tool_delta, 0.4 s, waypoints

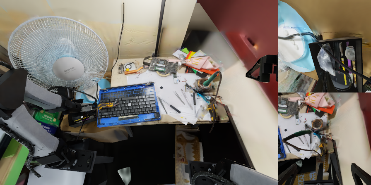R 366 283 214, 7 88 46, 99 -1 -12, 93. L -375 695 289, 4 94 33, 10 32 -94, 4. Camera 590, -3 86 50, 100 4 0

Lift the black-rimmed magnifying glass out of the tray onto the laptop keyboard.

R500500500 L511527540493504479516
